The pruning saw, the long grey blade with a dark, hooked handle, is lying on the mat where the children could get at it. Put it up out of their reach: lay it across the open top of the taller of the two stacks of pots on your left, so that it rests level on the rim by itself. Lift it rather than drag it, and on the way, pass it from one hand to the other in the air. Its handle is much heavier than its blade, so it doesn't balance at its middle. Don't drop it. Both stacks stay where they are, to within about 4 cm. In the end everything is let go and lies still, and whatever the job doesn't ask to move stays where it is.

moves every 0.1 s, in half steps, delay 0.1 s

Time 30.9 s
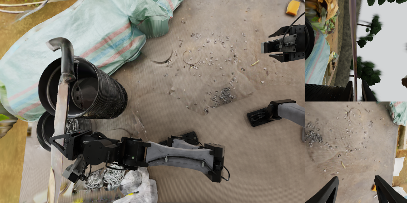C577 R579666322457585532491461592061 L403623241401494514503402481042

L500512500495500494513
L500514500495500494506
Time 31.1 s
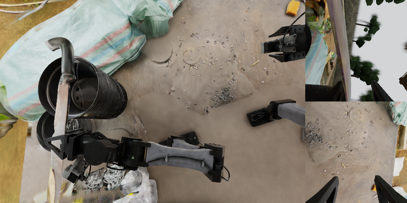C577 R579666322457585532491461592061 L403623241401494514503402481055

L500514500495500494500
L500514500495500494500
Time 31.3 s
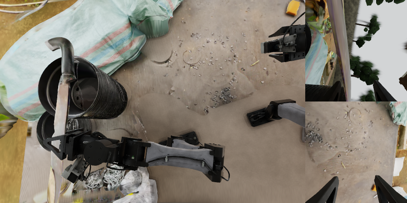C577 R579666322457585532491461592061 L403623241401494514503402481055

L500514500495500494500
L524514497495500494520
L547512495497500495520
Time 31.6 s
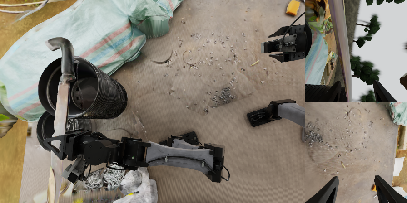C577 R579666322457585532491461592061 L403623240401495514502402482064

L545508494499500498511
L547510495
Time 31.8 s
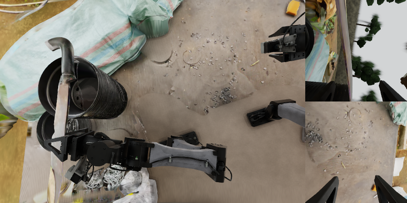C577 R579666322457585532491461592061 L408622240401494514504402482074

L537520496498500493500
L530530496497500489500
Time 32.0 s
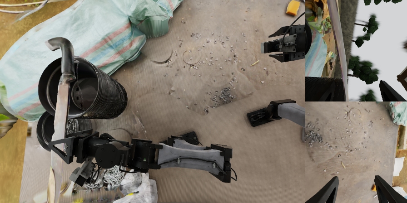C577 R579666322457585532491461592061 L412621239401492514505402481075

L528528498498500491500
L523526498498500493500
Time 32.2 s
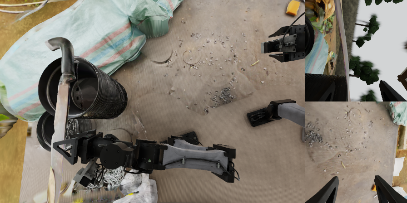C577 R579666322457585532491461592061 L415621239401493514504402482075

L519526499498500493500
L515524498498500491500
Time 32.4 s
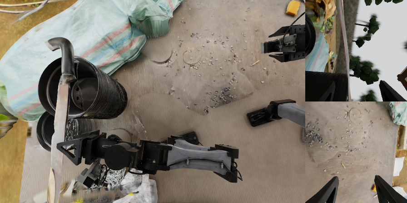C577 R579666322457585532491461592061 L417621238401493514504402482075

L513522500498500493500
L513522500498500493500
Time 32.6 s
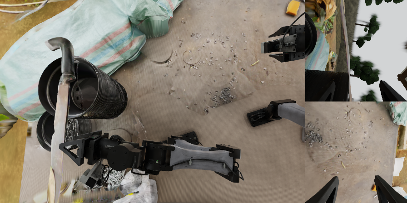C577 R579666322457585532491461592061 L418622238401494514504402482075

L513520500
L506520500500500494500
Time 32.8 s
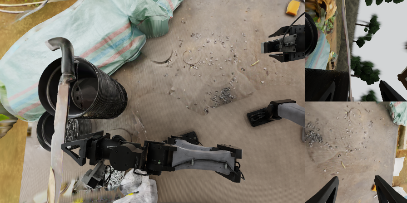C577 R579666322457585532491461592061 L420621238401494514504402482075

L502520501500500494500
L496522501500500494500
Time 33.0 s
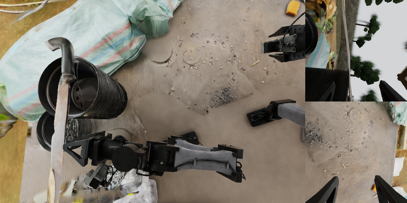C577 R579666322457585532491461592061 L421621238401494514504402482075

L496520501
L495520503
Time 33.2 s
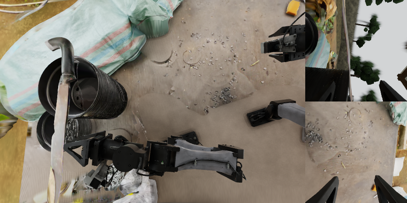C577 R579666322457585532491461592061 L421622238401494514504402482075

L495518503
L496514501
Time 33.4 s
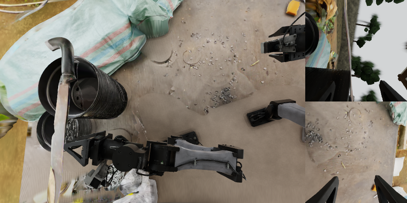C577 R579666322457585532491461592061 L421623238401495514502402482075

L498508499
L498504499
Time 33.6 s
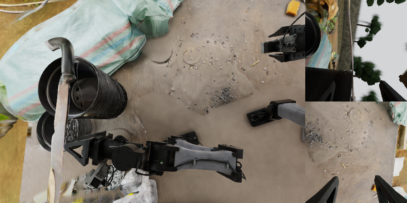C577 R579666322457585532491461592061 L420624238401496514502402482075

hold
hold
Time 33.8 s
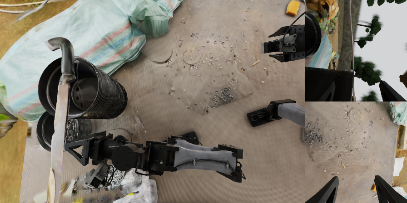C577 R579666322457585532491461592061 L420624238401496514501402482075

hold
hold
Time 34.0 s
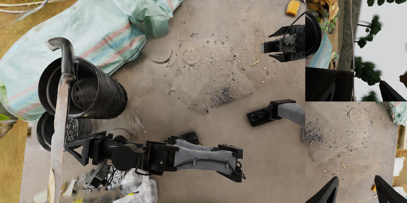C577 R579666322457585532491461592061 L420624238401496514501402482075

hold
hold
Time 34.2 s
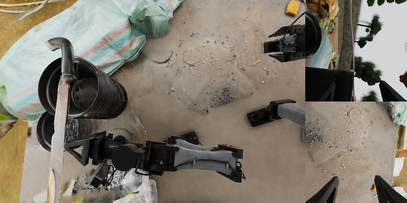C577 R579666322457585532491461592061 L420624238401496514501402482075

hold
hold
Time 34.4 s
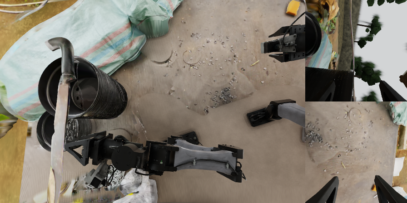C577 R579666322457585532491461592061 L420624238401496514501402482075

hold
hold
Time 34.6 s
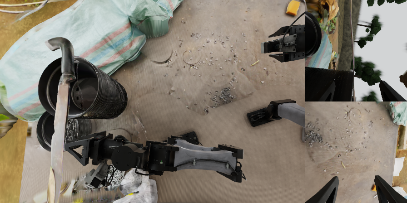C577 R579666322457585532491461592061 L420624238401496514501402482075

hold
hold
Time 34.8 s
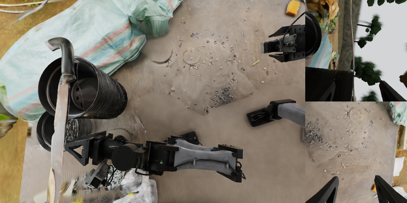C577 R579666322457585532491461592061 L420624238401496514501402482075

hold
hold
